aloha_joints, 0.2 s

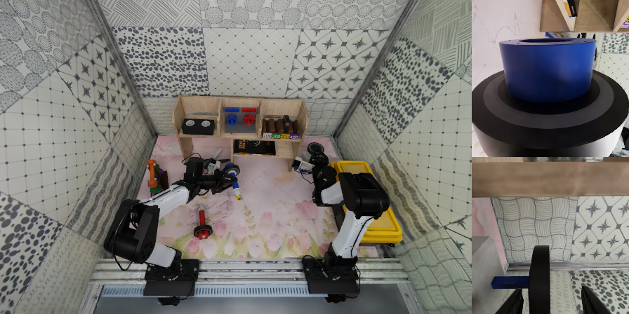R joints -2 111 34 79 5 -90, 476 -328 162, 99 -11 3, -3 1 100, 54. L joints -17 83 41 8 52 -61, 311 73 169, 25 -91 -34, 9 -33 94, 24. Camera -122 72 881, 62 -1 -78, 0 -100 1
[-0.296, 1.455, 0.724, 0.138, 0.902, -1.062, 0.26, -0.034, 1.932, 0.600, 1.378, 0.089, -1.572, 0.59]

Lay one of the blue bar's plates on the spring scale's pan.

[-0.296, 1.455, 0.724, 0.138, 0.902, -1.062, 0.00, -0.032, 1.938, 0.591, 1.332, 0.091, -1.571, 0.70]
